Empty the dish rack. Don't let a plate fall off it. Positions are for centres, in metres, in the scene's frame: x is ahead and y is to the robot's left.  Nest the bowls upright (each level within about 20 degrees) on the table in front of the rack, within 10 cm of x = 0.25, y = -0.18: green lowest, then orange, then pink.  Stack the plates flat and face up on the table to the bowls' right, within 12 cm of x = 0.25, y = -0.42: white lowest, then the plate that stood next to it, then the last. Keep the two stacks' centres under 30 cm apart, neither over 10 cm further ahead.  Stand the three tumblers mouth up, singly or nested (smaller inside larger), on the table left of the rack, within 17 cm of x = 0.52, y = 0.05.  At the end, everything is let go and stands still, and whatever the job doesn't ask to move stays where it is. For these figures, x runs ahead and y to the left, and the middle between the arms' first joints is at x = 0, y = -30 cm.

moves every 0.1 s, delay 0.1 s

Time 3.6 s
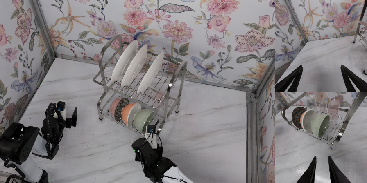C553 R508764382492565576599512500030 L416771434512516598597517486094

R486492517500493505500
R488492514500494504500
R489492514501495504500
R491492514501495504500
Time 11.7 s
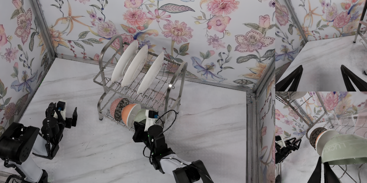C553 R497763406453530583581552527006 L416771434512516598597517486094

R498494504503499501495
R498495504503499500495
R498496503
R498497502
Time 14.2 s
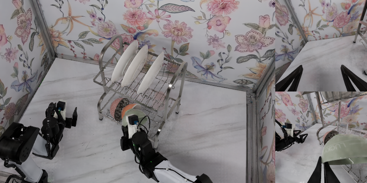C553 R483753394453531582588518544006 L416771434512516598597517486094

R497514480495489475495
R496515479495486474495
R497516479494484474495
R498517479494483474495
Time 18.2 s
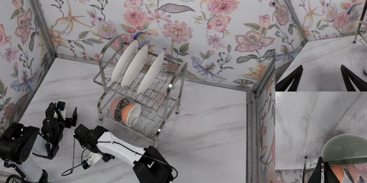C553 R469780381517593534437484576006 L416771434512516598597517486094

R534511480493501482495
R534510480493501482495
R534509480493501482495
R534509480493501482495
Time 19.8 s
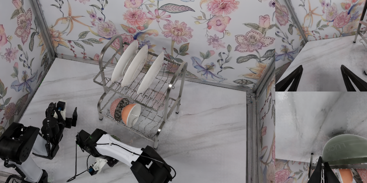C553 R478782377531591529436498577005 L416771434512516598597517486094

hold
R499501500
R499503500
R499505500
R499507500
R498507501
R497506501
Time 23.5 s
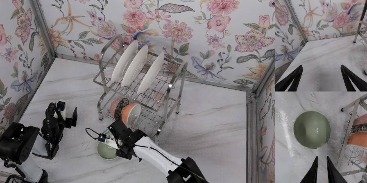C553 R485773383482590540534467588023 L416771434512516598597517486094

R491475518509520529500
R491475518509520530500
R492474518509520530500
R492473518509521530500
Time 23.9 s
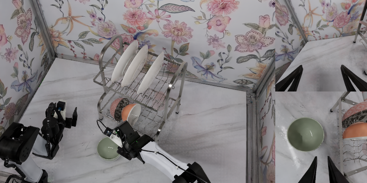C553 R486772385475584548557472578026 L416771434512516598597517486094

R492471519510521530500
R492471520511521530500
R495471524511521530500
R497471529511521530500
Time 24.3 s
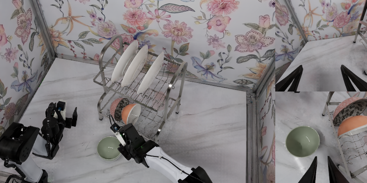C553 R487771386469576557575483564026 L416771434512516598597517486094

R499472534512521529500
R499472535512519526500
R498473533512516524500
R497476530511513521500
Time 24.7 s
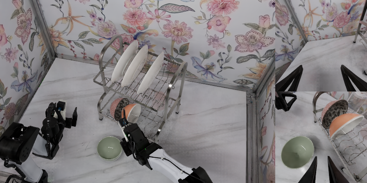C553 R488769393468567566588495548026 L416771434512516598597517486094

R497481526509510517500
R497484523508509515500
R498483521508508514500
R498483521508507513500
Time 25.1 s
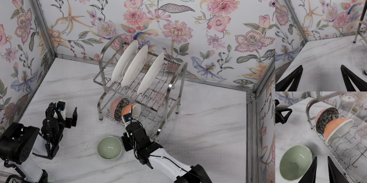C553 R489769398468563571592502540026 L416771434512516598597517486094

R499484520508507513500
R498484519507506511500
R498484515507505510500
R497483513507503508500
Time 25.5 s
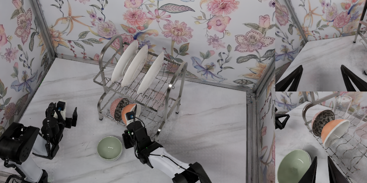C553 R490770400468561573593507535026 L416771434512516598597517486094

R497482512507502507500
R497483511507502507500
R497484510507502507500
R497484510507502506500
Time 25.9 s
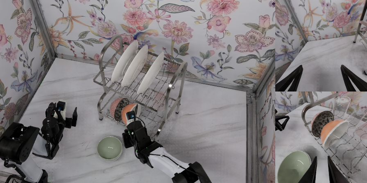C553 R489769401468559574594508534026 L416771434512516598597517486094

R497485509506501505500
R498488507504501504500
R498491505503500503500
R498494502
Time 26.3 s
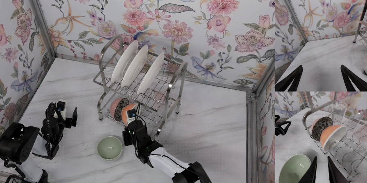C553 R489766403467555577594510533026 L416771434512516598597517486094

R498496501
R498498500
hold
hold
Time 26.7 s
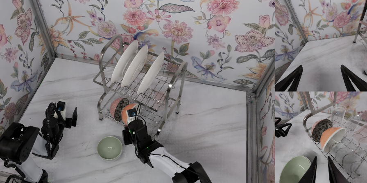C553 R489765403467554578594510533026 L416771434512516598597517486094

R499500501500496501500
R499501502500493501500
R498503506500487503500
R497506507501481504500
R494509508501477504500
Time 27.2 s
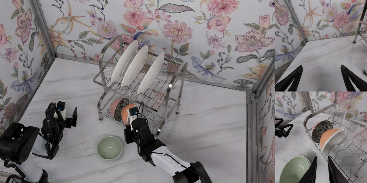C553 R491765406460552575591514539026 L416771434512516598597517486094

R490509506501474505500
R485508504502475504500
R482504504502478504500
R482498504504482504500
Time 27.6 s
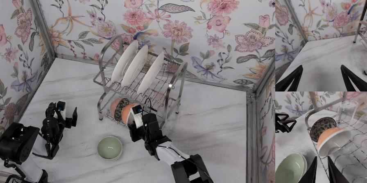C553 R491771409445552565582518554026 L416771434512516598597517486094

R483494505504487503500
R486495505504491502500
R487497506503494501500
R489500506502495501500
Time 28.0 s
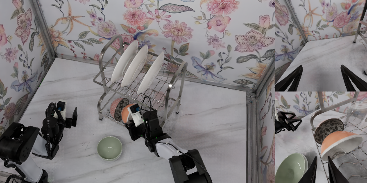C553 R488771410438549561577519561026 L416771434512516598597517486094

R489501505501495501500
R490500503501496500500
R492498502502496500500
R493497501502497500500
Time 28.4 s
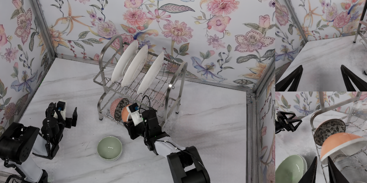C553 R487772412437549561576520562026 L416771434512516598597517486094

R494497501502497500500
R494498500501497500500
R494498500501497500500
R495499500
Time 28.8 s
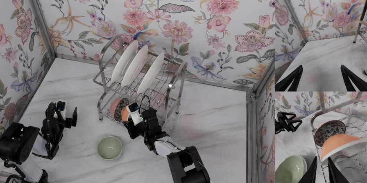C553 R486771412437548561575519563026 L416771434512516598597517486094

R497500499
R498500499
hold
R499500499500500500474
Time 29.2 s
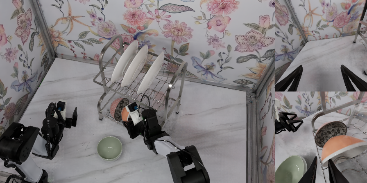C553 R486771412436548560574519564026 L416771434512516598597517486094

R499501499500500500474
R500501499500500500490
R501499501502500499494
R501499501502500498494
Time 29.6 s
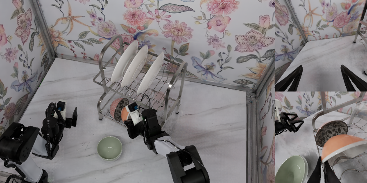C553 R485771412435548559574521564007 L416771434512516598597517486094

R501499501502500498494
R501498501503500499494
R500497501504500501494
R500496502505500503494
R499494502507500506494
R499491503508500508494
R498489503508500510494
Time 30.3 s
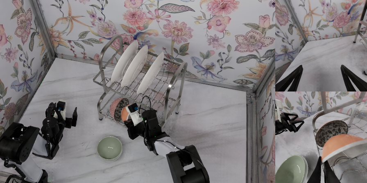C553 R485772411434545560573521565005 L416771434512516598597517486094

R498485505509501511496
R498483505508501513496
R497479505507501514496
R497476505507500514496
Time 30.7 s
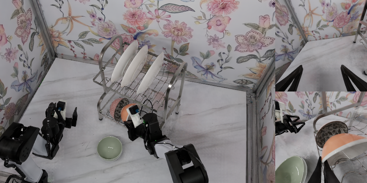C553 R485772412432539563573520566005 L416771434512516598597517486094

R495471504506500513496
R495469504506499513496
R496473503505499511496
R497474503505499510496
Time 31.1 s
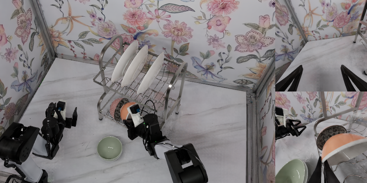C553 R484770413431535564572523565005 L416771434512516598597517486094

R497475502505499509496
R497475502505499509496
R498476503505499508496
R498478502504499508496
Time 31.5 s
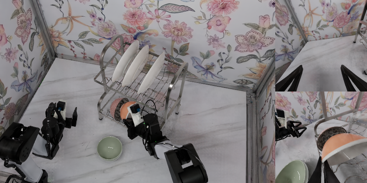C553 R484768413431532564572523566005 L416771434512516598597517486094

R498481501504499507496
R498484501503499505496
R500489500502500503496
R501493500
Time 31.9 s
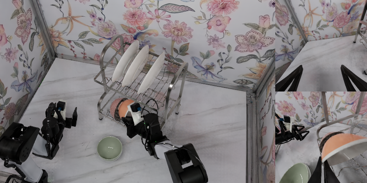C553 R482765413428527564569526567005 L416771434512516598597517486094

R502495500
R502496500
R502498500
R502501501
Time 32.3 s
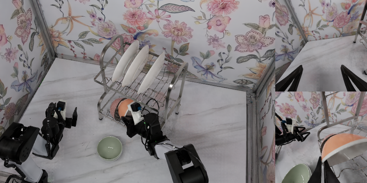C553 R482763413428525564569526568005 L416771434512516598597517486094

R502503501
R502503501
R502503501
R501503500
R501503500
R500503500
R500503500
R500503500
R502498497504501497496
R503494494507501496496
R499486481510500492496
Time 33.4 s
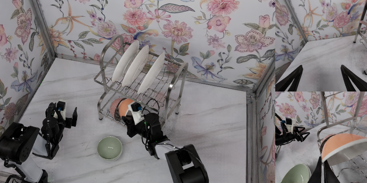C553 R484764412429526565570524567005 L416771434512516598597517486094

R492477471513499489496
R491477475511499490496
R485484471507496488496
R484498469501496485496
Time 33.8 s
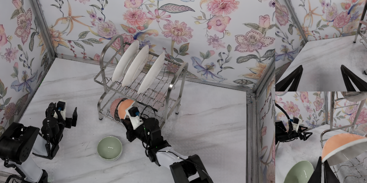C553 R481754405429522567570509571005 L416771434512516598597517486094

R485508467497496484496
R485512465495494480496
R488514468495493477496
R493517474495492474496
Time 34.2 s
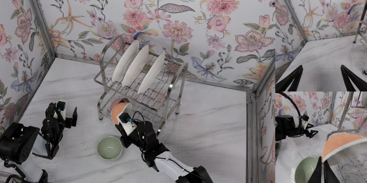C553 R477754394430534563566498575005 L416771434512516598597517486094

R494514480496491473496
R495511484498490472496
R496511484498490472496
R496512482497489471496
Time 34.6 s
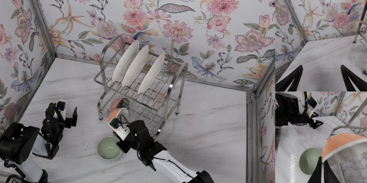C553 R475756389435551556556483581005 L416771434512516598597517486094

R497514481496489471496
R498517481496489470496
R499522481495489469496
R501526481494489468496
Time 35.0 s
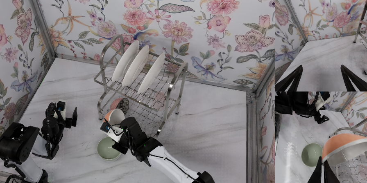C553 R472755385443565550541470586005 L416771434512516598597517486094

R503526482494490468496
R504524484494490468496
R505522484495490468496
R507521485495490467496
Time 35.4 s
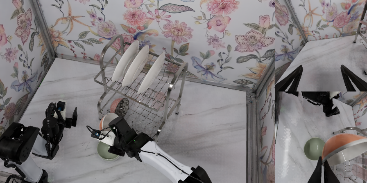C553 R471758382456579544523463590005 L416771434512516598597517486094

R510521485495490467496
R512521486494490467496
R514522486494490466496
R515521486494490466496
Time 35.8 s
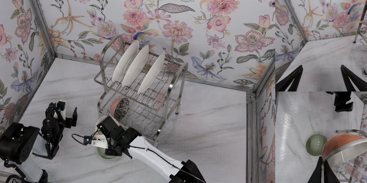C553 R470760380472588539503460592005 L416771434512516598597517486094

R516521485495490465496
R518520484495490464496
R519519484495491464496
R521519485495491464496
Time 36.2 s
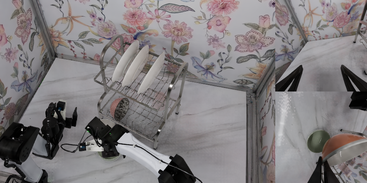C553 R469763378490592537483462591005 L416771434512516598597517486094

R522518485495492465496
R523521486495493468496
R523523487495495471496
R523525489496497477496
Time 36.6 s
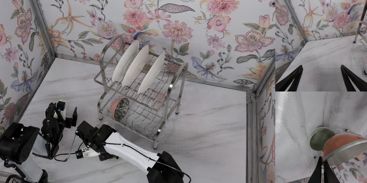C553 R469767377506593536468467589005 L416771434512516598597518486094

R521524490496498481496
R519523491497499485496
R518521490497500486496
R517521490497500487496
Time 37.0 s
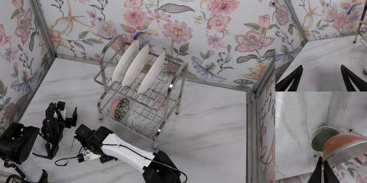C553 R471771377511593536465470589005 L416771434512516598597518486094

R516520491497500487496
R516522491497500488496
R516522491496500488496
R516523490496500488496
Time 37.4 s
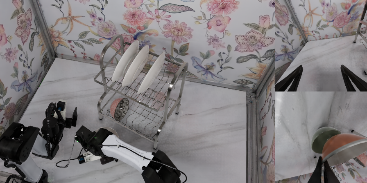C553 R471773377511593536465469588005 L416771434512516598597518486094

R515519491496501488496
R516518491496501488496
R516516490496501487496
R517516490496500487496
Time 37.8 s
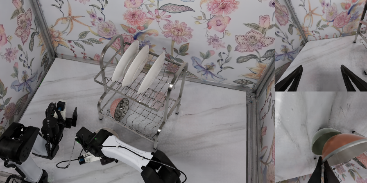C553 R470774377510592537465469588005 L416771434512516598597518486094

R517516490496501487496
R517515490496501487496
R517514489496501488496
R516511489495501490496
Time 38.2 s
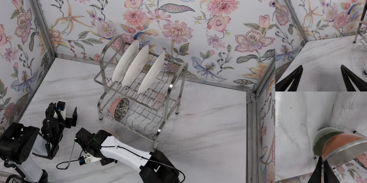C553 R471777377515592537463471588005 L416771434512516598597517486094

R513505491496501493496
R509500495498501496496
R505499498
R503498499
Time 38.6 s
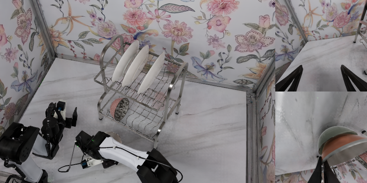C553 R474778374520592533462476589005 L416771434512516598597517486094

R501498500
hold
R500500500
R500501500
R500504500
R500506500
R499506500
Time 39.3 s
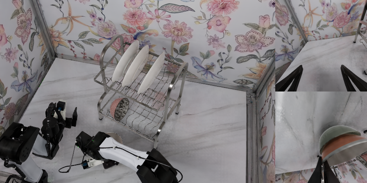C553 R475779374522592533462477590005 L416771434512516598597517486094

R498506502
R497505502
R498504501
R498504500499500501514
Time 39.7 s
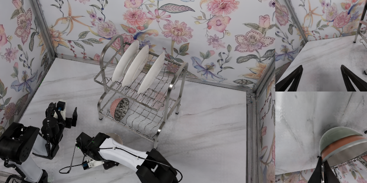C553 R475780374522592534462476589005 L416771434512516598597517486094

R498504500499500501513
R499504500499500501510
R498504500
R499504499
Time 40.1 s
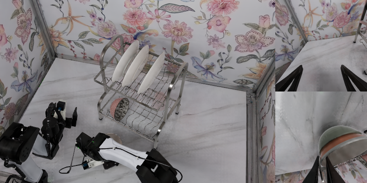C553 R475780375521591535462475589017 L416771434512516598597518486094

R499504499
R499497497
R498489496
R497481497499501503500
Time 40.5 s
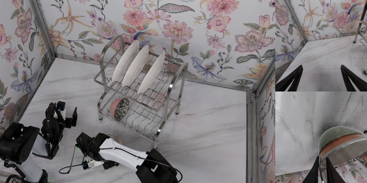C553 R475780375521591535462475589017 L416771434512516598597518486094

R495472499500504506500
R496473503501508512500
R497476507502512517500
R497478510503514521500
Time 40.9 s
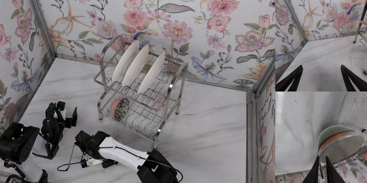C553 R474777374518593533468474591017 L416771434512516598597518486094

R497479515505517525500
R494481518506518526500
R491482519506518528500
R489481521507518529505
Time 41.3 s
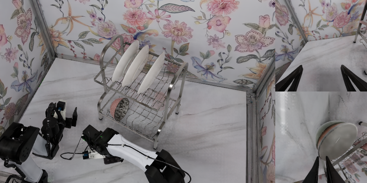C553 R475775377507594532489469594017 L416771434512516598597518486094

R488481522508518529505
R486480524508519530500
R485478525509519530500
R484477526509519531500
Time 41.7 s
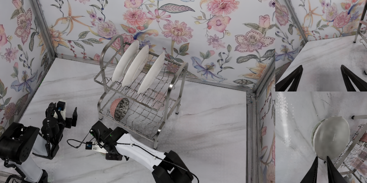C553 R476774381494593535512466593021 L416771434512516598597518486094

R484476526510519531500
R484475527510519532500
R484474527510519532500
R484474528510518532505
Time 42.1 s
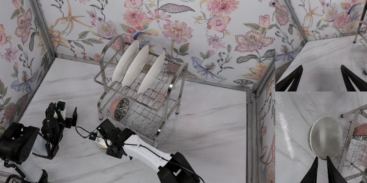C553 R476774385483589542537466587021 L416771434512516598597518486094

R484473527510518532505
R485472527510518532500
R485471526510518532500
R485470526510518532500
